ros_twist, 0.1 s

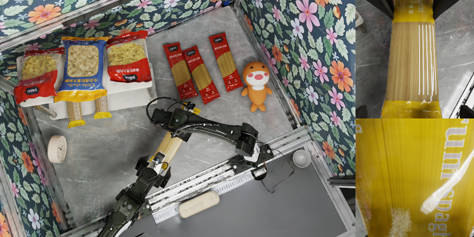R 240 -42 168, 0 0 -100, -81 -59 0, 72. L 143 89 215, 42 -57 -71, -81 -58 -1, 93. Camera 51 44 1524, 17 -7 -98, -41 -91 0

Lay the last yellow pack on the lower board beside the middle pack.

right_twist: {linear: {x: 0.000, y: 0.000, z: 0.000}, angular: {x: 0.00, y: 0.00, z: 0.00}}
right_gripper: {position: 0.052}
left_twist: {linear: {x: 0.011, y: -0.010, z: -0.005}, angular: {x: 0.01, y: -0.02, z: -0.03}}
left_gripper: {position: 0.093}
